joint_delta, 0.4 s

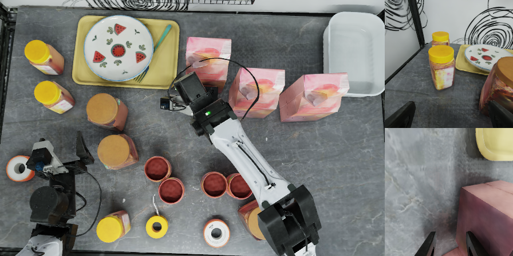R joints 33 139 116 -45 16 -59, 491 -35 29, 44 -3 -90, 90 -1 44, 39. L joints -4 88 12 62 -15 -5, 356 323 108, 95 21 -23, 22 -98 3, 90. Camera 277 3 865, 15 -1 -99, 2 -100 1

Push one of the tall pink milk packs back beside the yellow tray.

R511437456487494504501
